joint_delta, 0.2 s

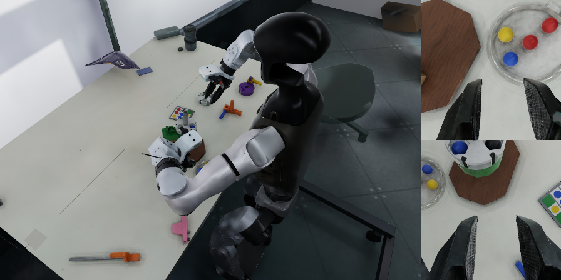R joints -66 -71 40 -25 77 68 16, 269 -88 190, 28 50 -82, 88 -48 0, 27. L joints -51 69 -62 -9 -20 5 -59, 221 99 95, -10 -53 -84, -94 33 -9, 31. Camera -109 506 825, 34 -54 -77, -84 -53 0

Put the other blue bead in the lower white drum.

R500500500500499500500499 L461461461468561578481499
